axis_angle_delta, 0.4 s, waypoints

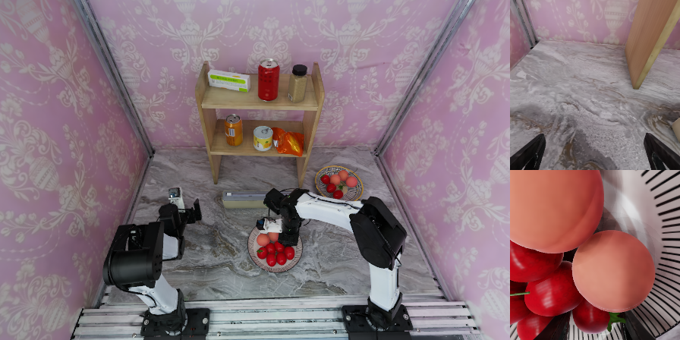R 251 -57 37, -2 -2 -100, 98 -22 -1, 47. L 385 333 81, 93 3 -36, 5 -100 5, 94. Camera -135 73 885, 65 -1 -76, -2 -100 0

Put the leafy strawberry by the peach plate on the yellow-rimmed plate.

right position: 0.0 0.0 0.1; rotation: 0.86 -0.35 -0.39 0.5; gripper: 3.7
left position: 0.0 0.0 0.0; rotation: 0.75 -0.51 -0.43 0.1
